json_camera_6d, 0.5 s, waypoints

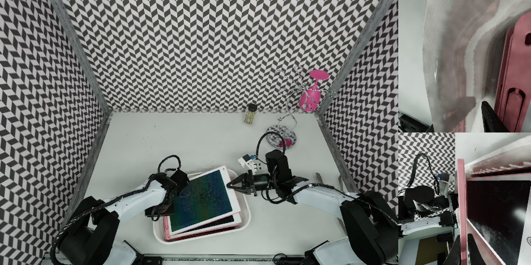R 113 196 814, -94 18 28, 33 55 77, 6. L -166 301 846, -33 54 78, 93 6 36, 33. Camera 882, 0 -63 -77
{"right": {"position": [0.113, 0.196, 0.814], "rotation": [0.014, -0.817, 0.577, 0.334, 0.547, 0.767], "gripper": 0.006}, "left": {"position": [-0.166, 0.301, 0.846], "rotation": [-0.144, -0.842, 0.519, 0.932, 0.061, 0.357], "gripper": 0.033}}

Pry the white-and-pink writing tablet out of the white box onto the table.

{"right": {"position": [0.117, 0.192, 0.817], "rotation": [0.030, -0.811, 0.584, 0.351, 0.556, 0.754], "gripper": 0.001}, "left": {"position": [-0.170, 0.301, 0.845], "rotation": [-0.132, -0.845, 0.518, 0.928, 0.078, 0.363], "gripper": 0.025}}
